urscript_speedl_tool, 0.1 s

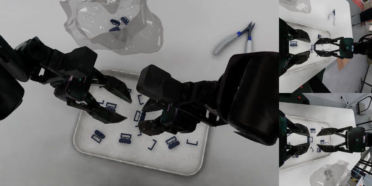R -46 804 266, -57 80 17, 29 1 96, 27. L -89 790 282, 68 71 -20, -27 0 -96, 36. Camera 852, -7 92 37, 100 7 0

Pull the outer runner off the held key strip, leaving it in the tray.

speedl(in_tool([0.000, 0.000, 0.000, 0.00, 0.00, 0.00]), a=5) # right
rq_move(213) # right
speedl(in_tool([0.002, 0.004, 0.036, 0.00, 0.00, 0.00]), a=5) # left
rq_move(157) # left
